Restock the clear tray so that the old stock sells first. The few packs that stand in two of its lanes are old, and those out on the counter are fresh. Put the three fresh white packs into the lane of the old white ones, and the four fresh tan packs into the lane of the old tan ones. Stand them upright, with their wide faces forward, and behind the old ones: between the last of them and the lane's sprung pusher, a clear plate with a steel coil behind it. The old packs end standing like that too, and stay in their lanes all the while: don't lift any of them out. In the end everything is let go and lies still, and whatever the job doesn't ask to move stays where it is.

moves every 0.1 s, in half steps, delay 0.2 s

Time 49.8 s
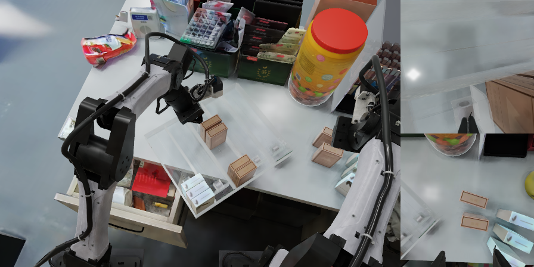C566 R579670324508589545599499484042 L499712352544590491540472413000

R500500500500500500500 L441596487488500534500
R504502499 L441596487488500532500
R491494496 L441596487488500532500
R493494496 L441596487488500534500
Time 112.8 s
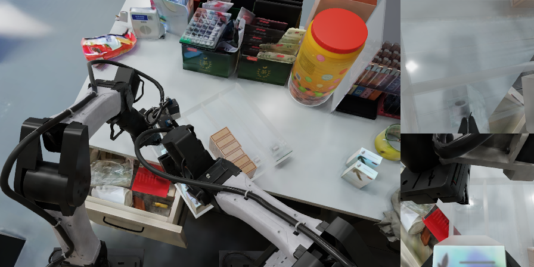C566 R483693321464577553583500556055 L471712335544590492542472414000

R508514506497502497490 L461562492493506527500
R507514504497502497490 L461562492493506527500
R502512508 L461562492493506527500
R497512511 L461562492493506527500
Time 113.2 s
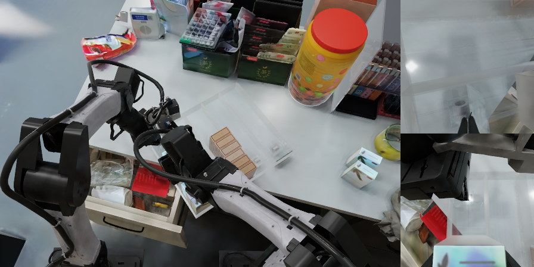C566 R483696321465578551583500556055 L471712335544590492542472414000

R497508511 L461562492493506527500
R495504512 L461562492493506527500
R491500515503500503490 L461562492493506527500
R491498515 L461562492493506527500
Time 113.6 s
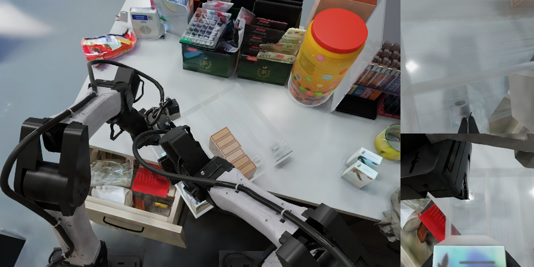C566 R483698322466580550583500556055 L471712335544590492542472414000

R491500513 L461562492493506527500
R490504511 L461562492493506527500
R490502511 L461562492493506527500
R494502508 L461562492493506527500
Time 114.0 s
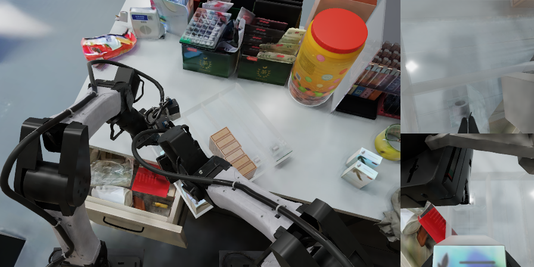C566 R481699323465579551583500556055 L471712335544590492542472414000

R498506507500500500490 L461562492493506527500
R500506506 L461562492493506527500
R501512504497500497490 L461562492493506527500
R502518501495500495490 L461562492493506527500
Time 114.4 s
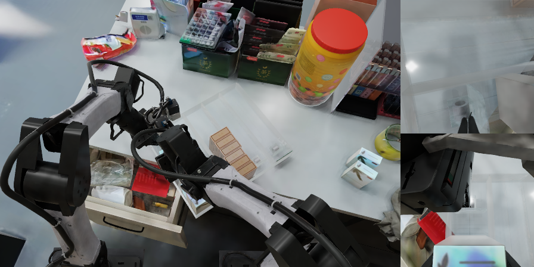C566 R481700324465578552583500556055 L471712335544590492542472414000

R500500500500500500490 L461562492493506527500
L461562492493506527500
L461562492493506527500
L461562492493506527500
R502500499500500500519 L461562492493506527500
R502500499500500500519 L461562492493506527500
R502500499500500500513 L461562492493506527500
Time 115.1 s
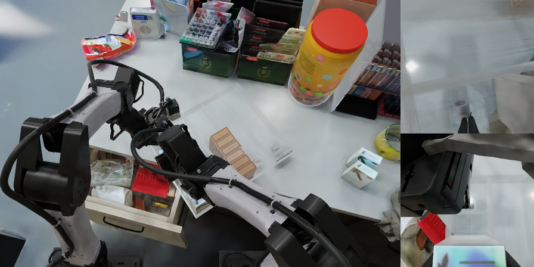C566 R480700324465578552583500556060 L471712335544590492542472414000

L461562492493506527500
R495454512505500505500 L461562492493506527500
R487410520511502510500 L461562492493506527500
R510400516511502510500 L461562492493506527500
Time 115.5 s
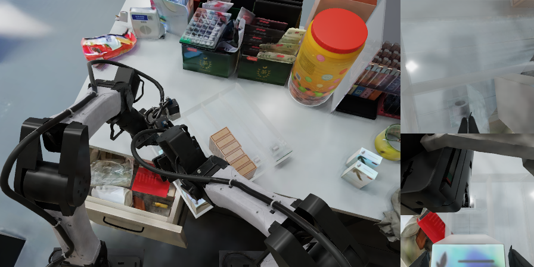C566 R481700324466579551583500556072 L471712335544590492542472414000

R534400512511502510500 L461562492493506527500
R544432503505502505500 L461562492493506527500
R552454503505504503500 L461562492493506527500
R560466499503506503500 L461562492493506527500
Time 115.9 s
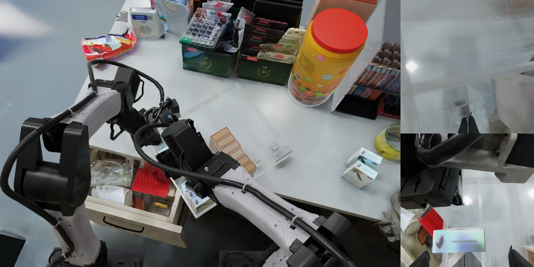C566 R485692323467578553584500554072 L471712335544590492542472414000

R575474495502508501500 L461562492493506527500
R582484491501516502500 L461562492493506527500
R582488489500522500500 L461562492493506527500
R572488490501524502500 L461562492493506527500
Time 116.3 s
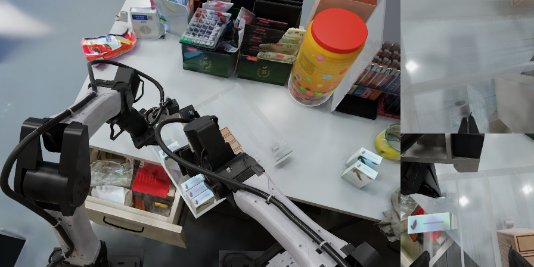C566 R497687323471578555588500547072 L471712335544590492542472414000

R575488493501528502500 L461562492493506527500
R583490493499532502500 L461562492493506527500
R583490493498532501500 L461562492493506527500
R585490492500532500500 L461562492493506527500
